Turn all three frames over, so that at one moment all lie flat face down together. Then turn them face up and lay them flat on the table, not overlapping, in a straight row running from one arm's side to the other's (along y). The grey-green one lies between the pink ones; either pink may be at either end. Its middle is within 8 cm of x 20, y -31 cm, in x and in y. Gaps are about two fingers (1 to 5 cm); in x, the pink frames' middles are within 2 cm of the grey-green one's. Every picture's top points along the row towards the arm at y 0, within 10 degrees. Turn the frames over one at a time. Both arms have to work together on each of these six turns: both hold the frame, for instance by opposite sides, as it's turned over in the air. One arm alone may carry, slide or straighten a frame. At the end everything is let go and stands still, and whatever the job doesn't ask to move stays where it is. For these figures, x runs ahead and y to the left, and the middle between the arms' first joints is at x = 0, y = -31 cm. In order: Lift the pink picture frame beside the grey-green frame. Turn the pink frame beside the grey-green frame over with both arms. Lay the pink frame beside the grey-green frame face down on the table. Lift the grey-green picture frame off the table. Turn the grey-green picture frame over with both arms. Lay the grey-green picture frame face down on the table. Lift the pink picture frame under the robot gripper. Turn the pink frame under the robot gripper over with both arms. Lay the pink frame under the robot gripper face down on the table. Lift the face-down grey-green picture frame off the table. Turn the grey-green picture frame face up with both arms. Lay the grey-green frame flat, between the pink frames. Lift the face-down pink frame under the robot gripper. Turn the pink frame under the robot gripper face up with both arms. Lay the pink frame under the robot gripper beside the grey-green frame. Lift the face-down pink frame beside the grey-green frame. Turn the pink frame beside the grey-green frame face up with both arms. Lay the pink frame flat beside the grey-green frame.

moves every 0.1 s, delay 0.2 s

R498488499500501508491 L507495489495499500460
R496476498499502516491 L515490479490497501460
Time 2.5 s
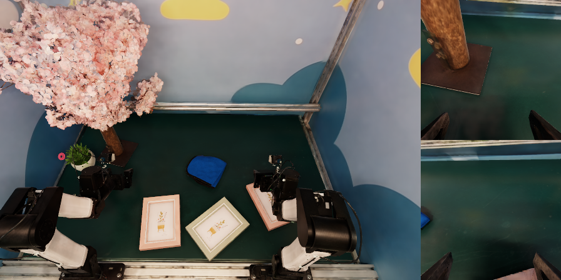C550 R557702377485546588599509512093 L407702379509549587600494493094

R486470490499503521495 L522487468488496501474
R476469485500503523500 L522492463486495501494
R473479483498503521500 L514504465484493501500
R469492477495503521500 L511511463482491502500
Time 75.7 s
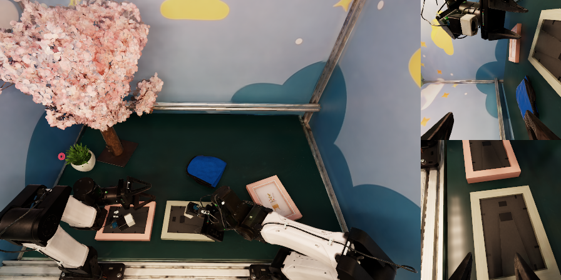C550 R491693319432571516522500598049 L451675340599500511500600500083

R548513515496518495500 L500505497
R547513514496517495500 L500504499
R545513512496516495500 L500502500
R544512511496515496500
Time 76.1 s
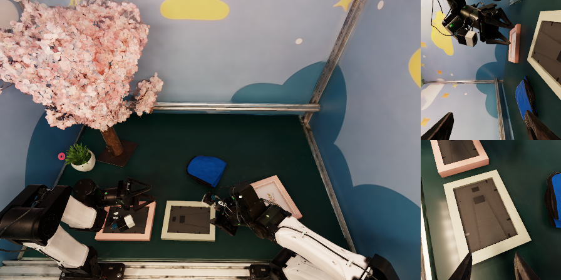C550 R504692326437572529542500591049 L451676339599500512500600500083

R544512510496514496500
R542513509495513497500
R541513508495513497500
R540512509495512498500
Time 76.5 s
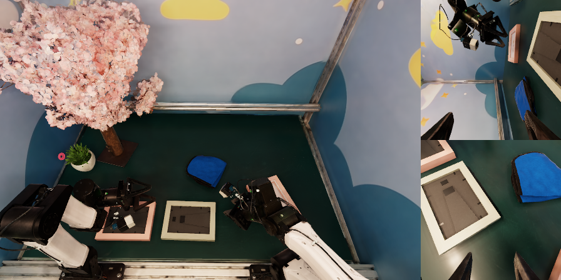C550 R518691333444572541559500581049 L451676339599500512500600499083

R538511509496512498500
R538510510497512499500
R537509511498512499500
R536509512498512499500
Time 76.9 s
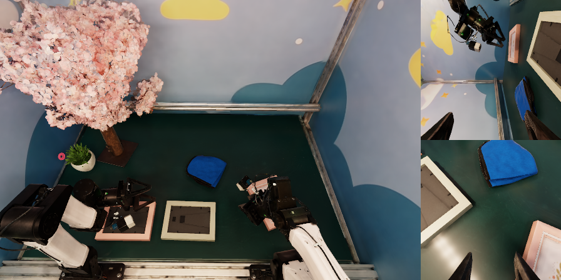C550 R532692337453574549573501569049 L451676339599500512500600499083

R533514512498511499500
R528518512498510500500
R525519512500510500500
R520518510501508500500
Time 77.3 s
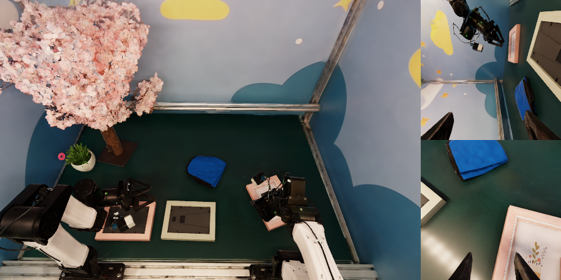C550 R545694342463575555584502555049 L451676339599500512500600499083

R513519506501508500500
R508518505501508499500
R505519503500508500500
R505518502500509499500
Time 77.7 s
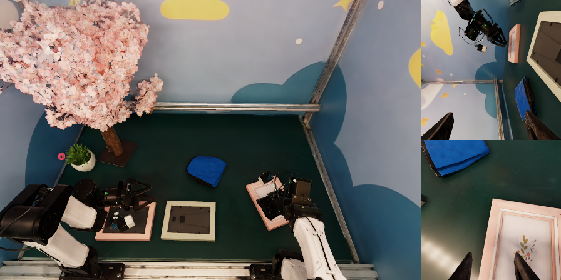C550 R549699344467575557588502548049 L451676339599500512500600499083

R505517502500509499500
R506516502499509499500
R507515502500509499500
R507514502500509499500
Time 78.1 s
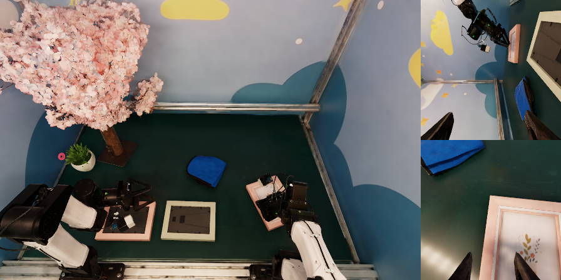C550 R549702344470575559590502543049 L451676339599500512500600499083

R506513501499507499500
R505510500499505499500
R505508501499504499500
R504508499499503499500
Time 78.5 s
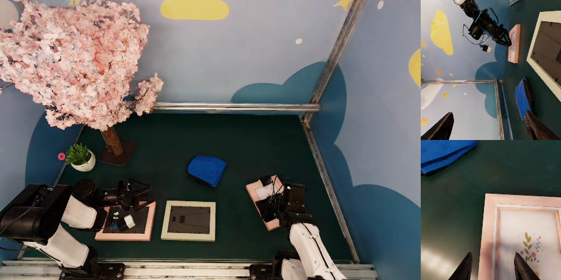C550 R549704344472575561592502539049 L451676339599500512500600499083

R504509499499503499500
R504509498498503499500
R503508498
R502504499
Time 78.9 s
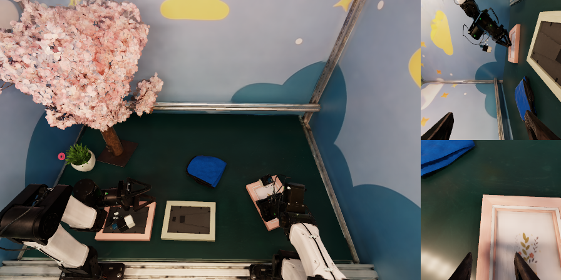C550 R550704345474574561593502538049 L451676339599500512500600499083

R501502500
hold
hold
hold
